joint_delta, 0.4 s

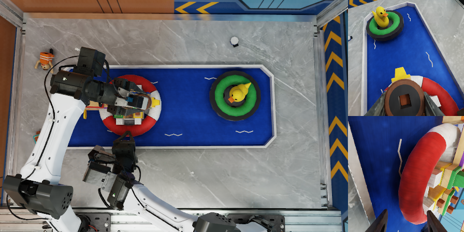R joints 68 135 108 -43 40 -30, 295 140 55, 70 0 -71, 71 1 70, 52. L joints -13 126 114 -72 50 92, 412 86 155, -9 -76 -64, -96 23 -13, 51. Camera 301 -10 860, 10 -1 -100, 1 -100 1

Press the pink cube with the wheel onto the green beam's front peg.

R498501504504500498501 L501505496502496496459
